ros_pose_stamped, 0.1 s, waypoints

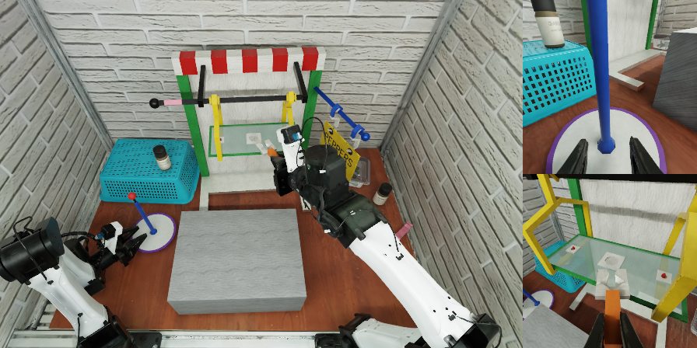R 340 -98 390, 83 47 -30, 49 -87 0, 14. L 307 328 65, 76 -64 -12, -64 -77 -1, 36. Camera -115 -57 903, 62 0 -78, 0 -100 1
right_pose: {position: {x: 0.3402, y: -0.0977, z: 0.3904}, orientation: {x: -0.780, y: -0.206, z: -0.571, w: 0.151}}
right_gripper: {position: 0.0138}
left_pose: {position: {x: 0.3071, y: 0.3280, z: 0.0654}, orientation: {x: 0.702, y: -0.258, z: 0.624, w: 0.224}}
left_gripper: {position: 0.0364}

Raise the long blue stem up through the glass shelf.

right_pose: {position: {x: 0.3408, y: -0.0980, z: 0.3905}, orientation: {x: -0.779, y: -0.203, z: -0.574, w: 0.150}}
right_gripper: {position: 0.0000}
left_pose: {position: {x: 0.3094, y: 0.3301, z: 0.0580}, orientation: {x: 0.709, y: -0.251, z: 0.618, w: 0.229}}
